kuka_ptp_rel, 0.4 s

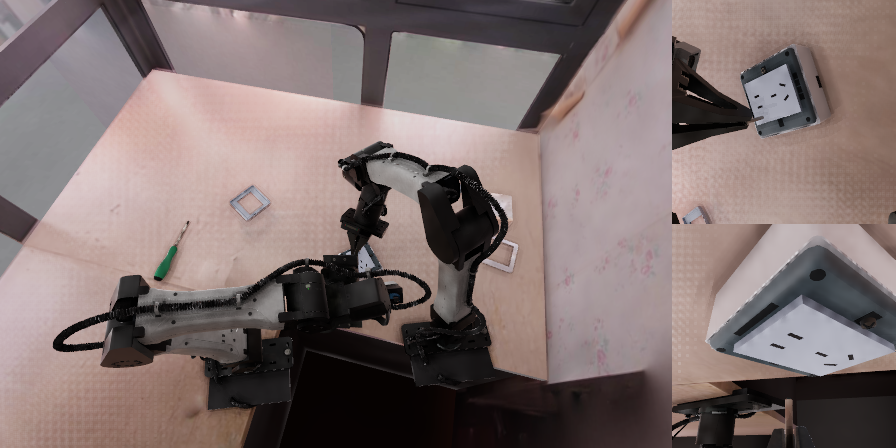R joints 26 108 77 -80 -29 53, 203 -41 89, -49 30 -82, -53 -85 0, 5. L joints -87 67 56 -58 -31 15, 98 -12 168, 53 -28 -80, -83 3 -56, 94. Camera -142 23 865, 48 -3 -88, -10 -99 -2

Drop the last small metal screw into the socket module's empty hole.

R: PTP_REL {A1 -0.04, A2 -0.05, A3 0.08, A4 0.07, A5 -0.19, A6 -0.04}
R: GRIP(0.0)
L: PTP_REL {A1 0.09, A2 -0.19, A3 -0.30, A4 0.30, A5 -0.01, A6 0.16}
